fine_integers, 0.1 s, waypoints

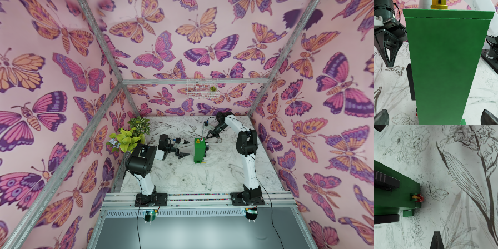R 406 -89 111, -24 68 -69, 92 -8 -39, 0. L 294 68 142, 0 -100 -8, -100 0 1, 92. Camera -114 77 889, 65 0 -76, -1 -100 0
40613,-8905,11116,-18503,-14596,-3314,0,29424,6809,14234,12731,-12595,11648,9193

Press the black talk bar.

41163,-9476,10261,-18901,-15056,-3324,0,29361,6905,14825,12588,-12613,11841,9240
